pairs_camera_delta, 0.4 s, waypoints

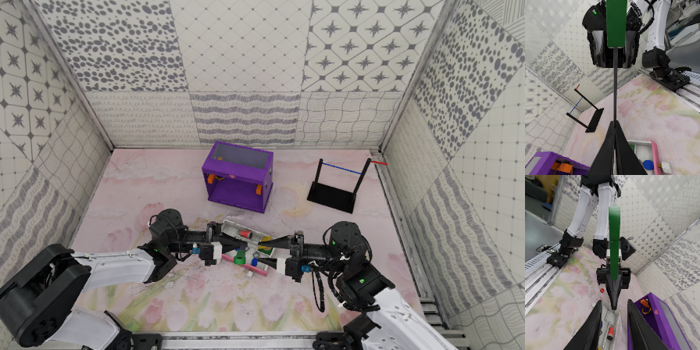R 4 175 647, -99 -5 14, 6 -100 5, 33. L -53 176 723, 100 5 1, -5 100 -4, 2. Camera 884, 1 -63 -78

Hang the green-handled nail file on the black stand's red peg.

R: position x=-20 y=-2 z=+0 rotation rx=-0.1 ry=-0.4 rz=-0.6 grip=+1 | L: position x=-1 y=+0 z=+1 rotation rx=+0.3 ry=-0.1 rz=+0.0 grip=-2
